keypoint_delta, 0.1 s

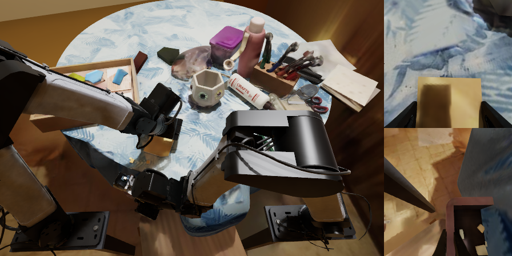R -149 606 174, -68 70 21, 30 0 95, 10. L -76 544 388, 13 83 54, 97 0 -24, 80. Camera 558, 2 82 58, 100 -2 0

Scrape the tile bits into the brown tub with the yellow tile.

R500500500503500509497500491 L499501499465502507534502490
